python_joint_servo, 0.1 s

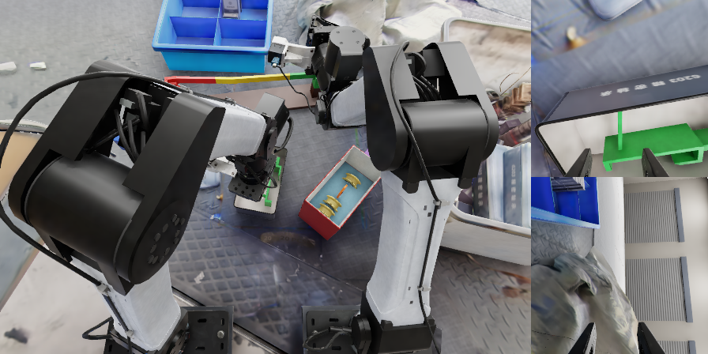R joints 4 132 69 59 -3 -87, 600 -107 211, 99 14 -9, 9 -5 99, 34. L joints -26 113 58 -34 0 -93, 283 28 61, 1 0 -100, 92 -39 1, 41. Camera 56 4 659, 39 0 -92, -1 -100 0
right.servo_j([0.078, 2.309, 1.199, 1.021, -0.058, -1.526])
right.gripper.move(0.034)
left.servo_j([-0.460, 1.975, 1.009, -0.597, 0.005, -1.627])
left.gripper.move(0.041)

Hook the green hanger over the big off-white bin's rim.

right.servo_j([0.078, 2.300, 1.207, 0.999, -0.057, -1.515])
left.servo_j([-0.458, 1.983, 1.010, -0.591, 0.005, -1.622])
left.gripper.move(0.040)
